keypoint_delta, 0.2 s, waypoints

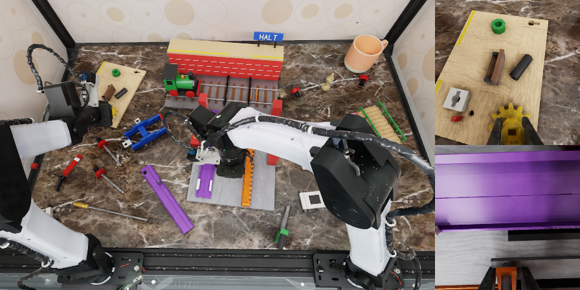R 27 678 256, 11 99 0, 14 -2 99, 26. L -358 650 443, 2 70 72, 100 3 -5, 20. Camera 702, -2 90 44, 100 3 0

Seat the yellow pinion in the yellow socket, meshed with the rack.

R497492500499500494500500506 L505471503484502498523503497
